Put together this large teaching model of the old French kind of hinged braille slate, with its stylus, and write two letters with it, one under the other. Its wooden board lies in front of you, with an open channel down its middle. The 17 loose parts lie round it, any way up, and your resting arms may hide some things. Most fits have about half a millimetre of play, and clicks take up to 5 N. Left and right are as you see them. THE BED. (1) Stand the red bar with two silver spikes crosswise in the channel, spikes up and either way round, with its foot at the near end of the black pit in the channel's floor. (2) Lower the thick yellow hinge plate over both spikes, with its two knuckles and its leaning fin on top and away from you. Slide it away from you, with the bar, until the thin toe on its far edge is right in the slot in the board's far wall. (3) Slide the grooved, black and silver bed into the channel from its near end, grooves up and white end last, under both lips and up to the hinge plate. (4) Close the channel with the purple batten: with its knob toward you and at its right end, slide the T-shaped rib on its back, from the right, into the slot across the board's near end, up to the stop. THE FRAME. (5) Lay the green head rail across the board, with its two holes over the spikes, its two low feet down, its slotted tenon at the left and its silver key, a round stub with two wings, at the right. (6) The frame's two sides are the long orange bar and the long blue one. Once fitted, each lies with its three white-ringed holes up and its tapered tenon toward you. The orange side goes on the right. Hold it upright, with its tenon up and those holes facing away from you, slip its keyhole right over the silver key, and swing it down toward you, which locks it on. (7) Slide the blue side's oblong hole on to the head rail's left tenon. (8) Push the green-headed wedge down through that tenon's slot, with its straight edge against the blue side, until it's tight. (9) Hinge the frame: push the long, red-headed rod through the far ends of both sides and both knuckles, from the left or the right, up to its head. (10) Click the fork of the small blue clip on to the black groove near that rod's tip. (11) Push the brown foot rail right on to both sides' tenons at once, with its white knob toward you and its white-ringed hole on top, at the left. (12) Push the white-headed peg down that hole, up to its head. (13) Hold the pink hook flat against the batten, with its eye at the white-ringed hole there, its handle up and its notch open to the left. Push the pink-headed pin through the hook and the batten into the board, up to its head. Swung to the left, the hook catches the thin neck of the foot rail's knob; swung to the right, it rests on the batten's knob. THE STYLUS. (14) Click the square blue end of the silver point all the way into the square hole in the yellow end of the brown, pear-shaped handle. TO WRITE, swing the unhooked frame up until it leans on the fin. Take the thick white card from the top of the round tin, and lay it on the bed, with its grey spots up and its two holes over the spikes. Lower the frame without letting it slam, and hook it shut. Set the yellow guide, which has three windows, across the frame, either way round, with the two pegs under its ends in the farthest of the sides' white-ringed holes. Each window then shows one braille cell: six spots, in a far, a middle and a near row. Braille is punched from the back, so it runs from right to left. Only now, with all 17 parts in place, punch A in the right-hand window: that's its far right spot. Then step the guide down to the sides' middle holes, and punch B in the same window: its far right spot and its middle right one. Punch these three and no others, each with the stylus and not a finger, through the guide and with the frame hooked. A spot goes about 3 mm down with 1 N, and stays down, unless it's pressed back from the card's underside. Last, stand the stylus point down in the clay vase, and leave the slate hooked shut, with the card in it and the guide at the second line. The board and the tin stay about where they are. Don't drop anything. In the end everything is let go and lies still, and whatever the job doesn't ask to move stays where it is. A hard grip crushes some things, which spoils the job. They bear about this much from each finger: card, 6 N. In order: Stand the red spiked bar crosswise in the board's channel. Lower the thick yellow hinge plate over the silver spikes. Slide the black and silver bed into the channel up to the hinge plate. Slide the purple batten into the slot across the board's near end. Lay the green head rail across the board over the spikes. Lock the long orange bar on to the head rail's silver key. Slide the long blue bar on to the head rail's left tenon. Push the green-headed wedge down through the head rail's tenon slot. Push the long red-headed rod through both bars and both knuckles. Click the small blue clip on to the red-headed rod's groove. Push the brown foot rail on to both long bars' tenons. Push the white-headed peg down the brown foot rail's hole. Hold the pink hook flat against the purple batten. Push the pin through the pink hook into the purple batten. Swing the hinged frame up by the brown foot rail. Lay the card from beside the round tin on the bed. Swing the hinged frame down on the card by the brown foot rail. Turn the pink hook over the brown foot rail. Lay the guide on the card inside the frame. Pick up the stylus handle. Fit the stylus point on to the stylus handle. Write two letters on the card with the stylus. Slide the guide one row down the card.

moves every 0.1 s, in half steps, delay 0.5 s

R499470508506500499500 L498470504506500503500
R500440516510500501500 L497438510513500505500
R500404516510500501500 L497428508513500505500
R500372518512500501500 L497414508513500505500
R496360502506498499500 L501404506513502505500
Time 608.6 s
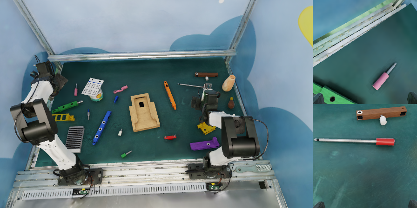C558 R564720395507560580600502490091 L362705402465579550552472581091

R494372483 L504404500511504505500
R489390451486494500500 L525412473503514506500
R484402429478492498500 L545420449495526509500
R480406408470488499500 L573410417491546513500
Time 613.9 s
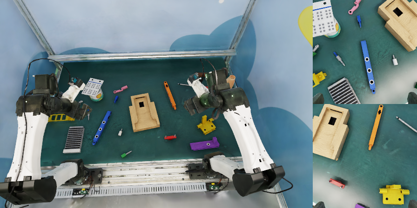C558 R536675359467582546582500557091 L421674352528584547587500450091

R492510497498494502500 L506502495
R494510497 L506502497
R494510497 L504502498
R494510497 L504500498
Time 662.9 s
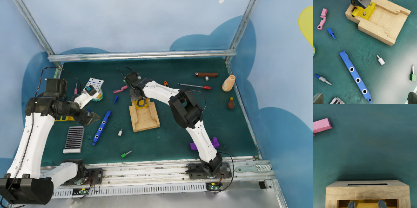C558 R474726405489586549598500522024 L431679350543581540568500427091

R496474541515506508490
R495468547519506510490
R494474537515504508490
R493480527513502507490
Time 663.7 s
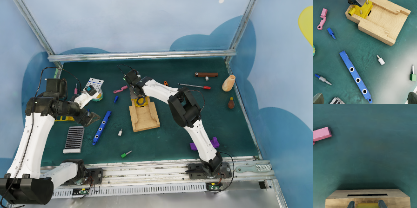C558 R473726408489586551598500522024 L431679350543581540568500427091

R497494506
R496498500502498502490
R498500498500498500490
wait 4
R502496500500500500514 L487506508502494502500
R504490500500500498509 L475514515506490501500
R504490500500500498506 L448544520502476502500
R506490499 L426572522496466504500
R507480491 L406598506487454508500
R510468481 L396610491477448513500
R511456475 L391620462464440516500
R513444468 L391622442454436519500
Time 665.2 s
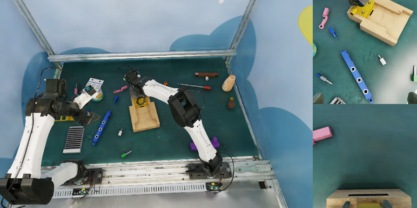C558 R473726408488586550598501522034 L429680351541581541570500429091

R511442473 L394622419446434520500
R510442479 L399620403442434521500
R510450485 L412606395442438521500
R513460487 L424592394446442520500
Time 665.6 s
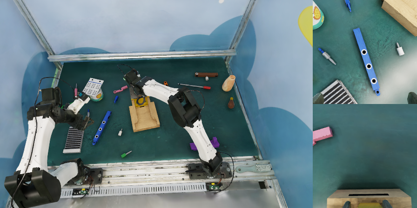C558 R473726407488586550598500522033 L415696350529587541585496448091

R513462487 L444568412456456517500
R511466489 L460550426463466514500
R509474491 L475528453475480509500
R509480491 L486516467485488506500
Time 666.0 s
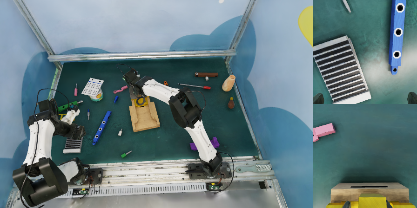C558 R473724405488586549597500523033 L400715338512597523598493479091

R509480491 L493510477488492503500
R509480491 L498510478490494501500
R509480491 L500510478490494501500
R507480493 L500510478490494501500
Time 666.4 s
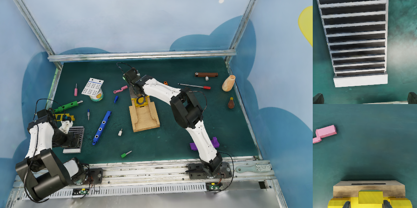C558 R473721405488586549597501522033 L392725327502600505600498501091

R509484495 L500510478490494501500
R509486495 L500510478490496501500
R509486495 L502508480490496499500
R509486495 L502508478490496499500
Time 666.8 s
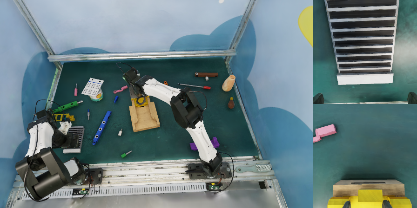C558 R473721405488586549597500522033 L391725326501600503600499504091

R508486495 L502508478490496499500
R509486495 L502508478490496499500
R509486495 L502508480490496499500
R508486495 L502508480490496499500
R508486495 L502508480490496499500
R508486495 L504508479490496499500
R508486495 L504508479490496499500
R508486495 L504508479492496499500
R508486497 L504508481492496499500
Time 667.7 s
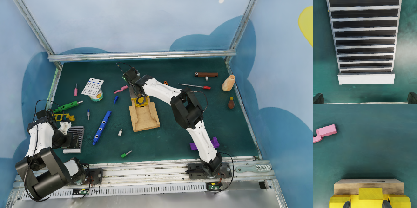C558 R473721404488586549597500522033 L391725326500600503600500504091

R508490497 L504508481492498499500
R508492497 L502506484492498499500
R506494497 L502506484492498499500
R506492497 L502506484492498499500
R506492497 L502506484492498499500
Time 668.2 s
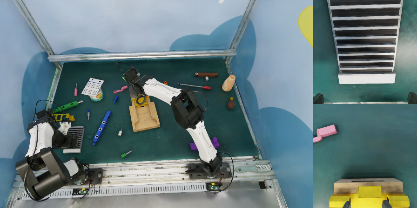C558 R473720404489586550598500522033 L391726326500600503600500505091

R506492497 L502506484492498499500
R506492497 L502506486492498499500
R506492497 L503504488
R506494497 L503502492
R504496498 L503502494
L502502496
L502500496
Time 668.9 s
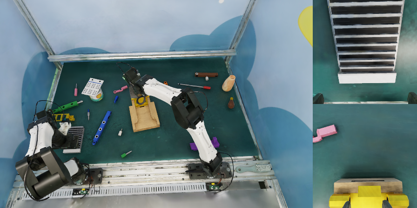C558 R474720404489586550598500522033 L391726325500600501600500505091

L502500496
L502500496
L502500496
L502500496
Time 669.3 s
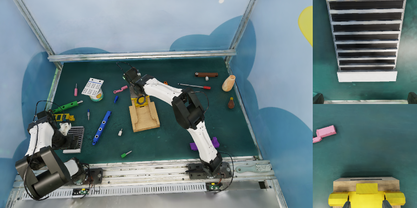C558 R474719404489586550598500522033 L391726325500600500600500505091

L500504502502500500500
L499508508506500499500
L499516506504500500500
L499520506
L499520506
L499518506502500502500
L497514506
L497514506
L498516504502500502500
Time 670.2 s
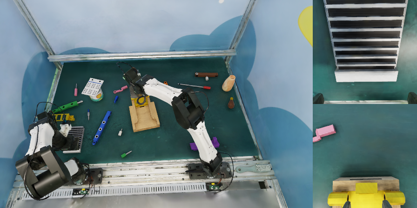C558 R474719404489586550598499522033 L391728323500600499600500506091

L498514504
L497508506
L497504508
L497502508
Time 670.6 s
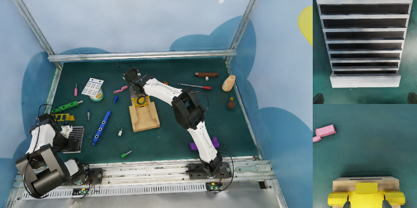C558 R474719404489586550598499522033 L391731323501600498600499506091

L497500506
L499500506
L499500506
L498500504
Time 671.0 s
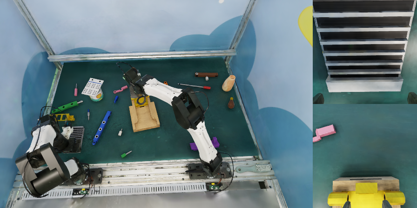C558 R474719404489586550598499522033 L392733323501600498600499506091

L498500504
L499500506
L499500506
L499500506
L498500504
L499500506
L498500504
L498500504
L498500504
L498500504
L498500504
L498500504
L498500504
L498500504
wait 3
L502504502
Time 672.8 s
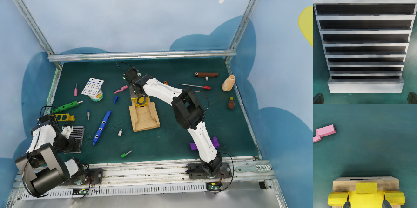C558 R474719404489586550598499522033 L391733323500600499600500506091

L502510504
L502514502
L502518502
L500518502
L500516502
L500514504
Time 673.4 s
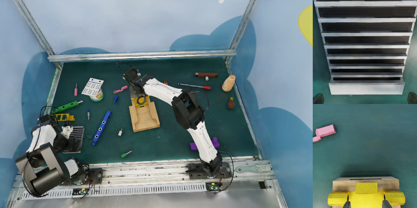C558 R474719404489586550598499522033 L391733323500600499600500506091

L500510504
L500506504
hold
hold
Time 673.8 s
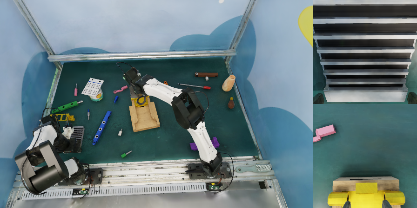C558 R474719404489586550598499522033 L391736323500600499600500507091

hold
L502500498500502500492
L502500498500502500492
L502500498498502500484
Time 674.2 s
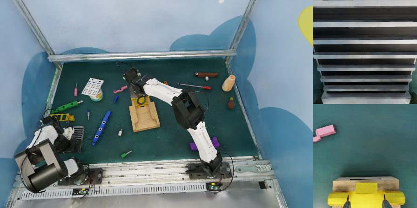C558 R474719404489586550598499522033 L391737324500600499600500507091

L500500500500502500484
L500500500500502500484
L500500500500502500492
L500500500500502500492
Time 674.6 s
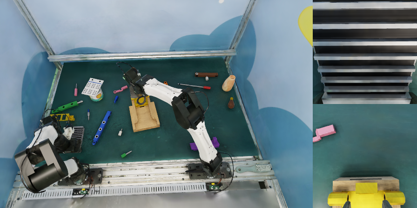C558 R474719404489586550598499522033 L391737324500600500600500506086

L500500500500502500492
hold
hold
hold
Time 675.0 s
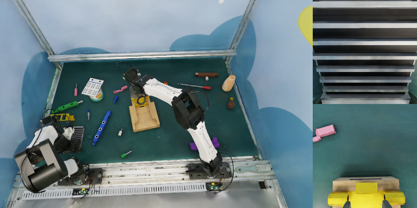C558 R474719404489586550598499522033 L391737324500600499600500506084

R514496498496492498500 L495490507502500502490
R528494497492484497500 L492478515506500503490
R556498482477462496500 L494464519506502503490
R579502469467442496500 L495448525506502503490
R601514447460422502500 L505430546506500503490
R602524424457406509500 L515420567508496501490
R587528400462394524500 L544418588508490501490
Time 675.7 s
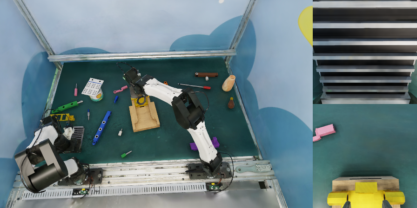C558 R475719403489586550597499523033 L391737324500600499600500506084

R570524390468388540500 L565424597506484497490
R554512385482388558500 L594436600504480496490
R540496391496394573500 L607444597506472495490
R528482394512404585500 L628452586506470495490
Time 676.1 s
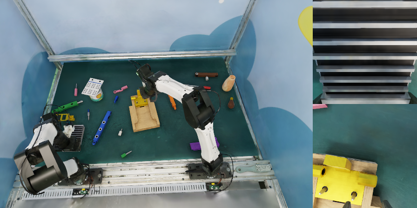C558 R488719399481592534590502544033 L392732326499600498600501503084

R521470403525414596500 L641456577506468495490
R517460414540428604500 L656462559508466495490
R516454424550442607500 L664466546507466493490
R513458438558460604500 L669472521507466493490
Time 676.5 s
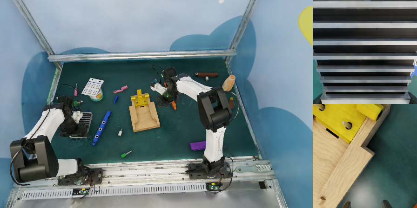C558 R505724384459591505560523576033 L404722341498600498600502499084

R511460453561474598500 L672474509505466493490
R505466469553484581500 L672480487505466493490
R502472484544492566500 L670482473505468491490
R497478492525496547500 L662488452503468492490
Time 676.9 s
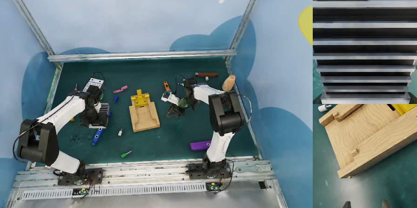C558 R513723369428569491518531593033 L428719351498600498600502502084

R497486490508498533500 L658492440503468492490
R497486492497500525500 L645502430503470492490
R499490492492502519500 L636510424503472492490
R499492492488502517500 L601524432501474494490
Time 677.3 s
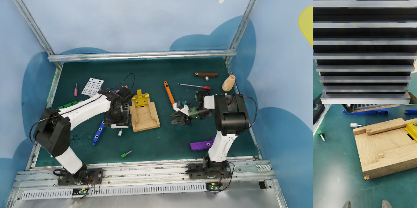C558 R516720361409540494497508600033 L456718349499600499600502508084

R499494492486502518500 L574534443502474498490
R499494492486504516500 L543530471502478496490
R501494492484504516500 L526526497504480496490
R501496492484504516500 L512514515504484496490
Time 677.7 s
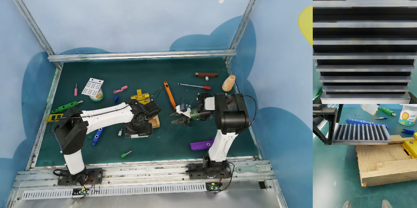C558 R516719361405531496494495600033 L481721337499600499599501513084

R501494492484502516500 L504512522504488498490
R501494492484504516500 L498506522504490498490
R501494492482504516500 L495502525502492498490
R501494494482504516500 L492500519502492500490
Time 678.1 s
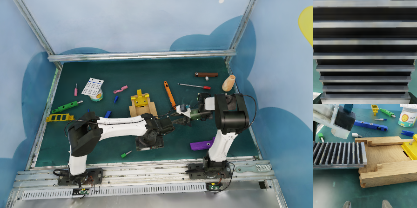C558 R516719361405531496494493600033 L491729326498600498598502518084

R501494492482504516500 L494500515500494500490
R501494492482504516500 L493498511
R501494492482504516500 L493498509
R501494492481504514500 L495498509
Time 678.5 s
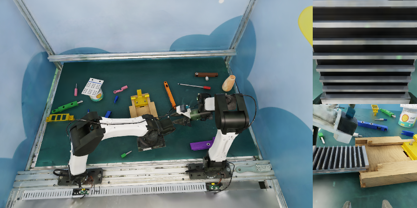C558 R516719361405531496493493600033 L493731327500600499598500521084

R501494492481504514500 L493498509
R499494492483502514500 L493498509
R499494492485502512500 L495498509
R499494492485502512500 L495498509
R499494494487502511500 L493498509
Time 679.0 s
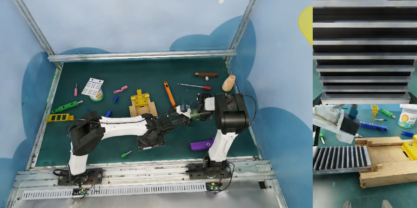C558 R516719361405530496494493600033 L493731328501600499598499522084

R499494494487502511500 L495498509
R499494494487502511500 L495498509
R499494494487502511500 L493498509
R499494494487502511500 L495498509
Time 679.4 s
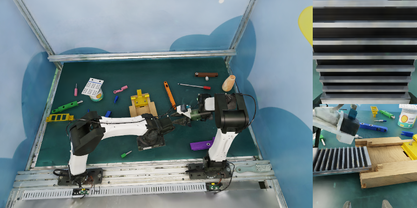C558 R516719361404529496494494600033 L493731328501600499598499522084

R499494494487502511500 L493498509
R499494494489502509500 L493498509
R500494496493502507500 L493498509
R500494498 L495498509
L493498509
L495498509
L495498509
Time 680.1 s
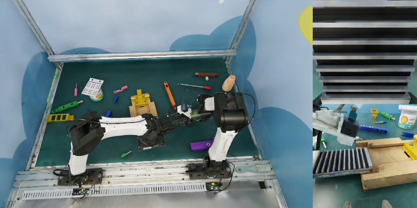C558 R516719360404526495495498600033 L493731328501600499598499522084

L495498509
L495498507
L495498507
L494498505
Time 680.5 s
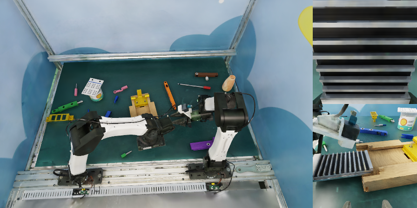C558 R516718360403524496495499600033 L493731328501600499597499522084

L496498504
L496498504
L496498504
L498500502
L498500498500500502490
L496500504
L495500511500498502490
L493500511
L493500513
L493500513
L497500508
L497500506
L498500504
L498500504
L496500504
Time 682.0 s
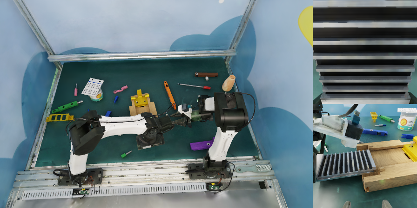C558 R516718360403524496495500600033 L492731330501600499597499524084

L496500504
L498500504
L498500504
L496500504
L496500504
L496500504
L496500504
L496500504
L498500504
L498500504
L498500504
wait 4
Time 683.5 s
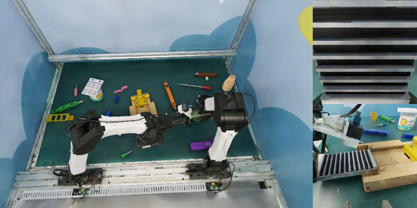C558 R516718360403524496495500600033 L492731330501600499597500524084

hold
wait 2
L500498504
L499498506
L497498512
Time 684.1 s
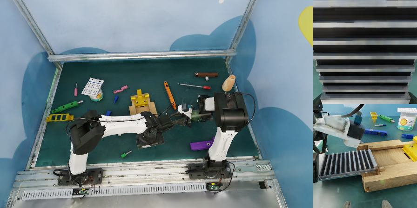C558 R516718360403523496495500600033 L492731331500600499597500524084

L498498514
L498498516
L497498512
L497498510502500500490
L497498512
L496498515
L496498519
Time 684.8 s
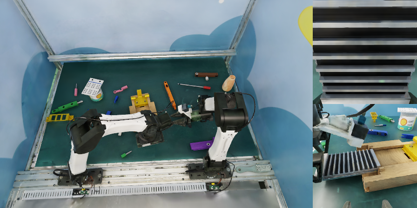C558 R516718360403523496495500600033 L491731333500600499597500524084

L496498521
L496496521
L496496521
L494496521
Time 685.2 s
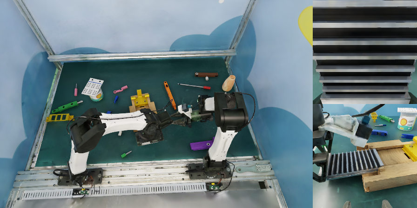C558 R516718360403523496495500600033 L491731335500600499597500524084

L496496519
L496496519
L496496521
L496498519
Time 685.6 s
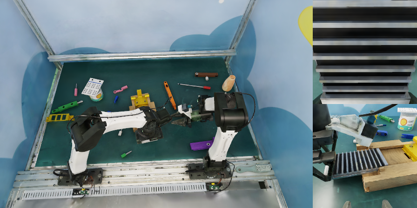C558 R516718360403523496495500600033 L490731337500600499597500525084

L496496515
L497498510
L499498508
L499498506
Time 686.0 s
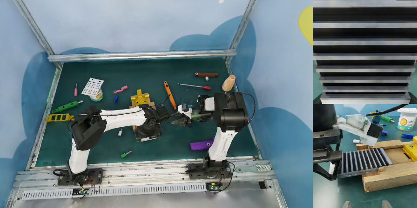C558 R516718360403523496495500600033 L490731340500600499597500525084

L499498506
L499498506
L500498504
L500498504
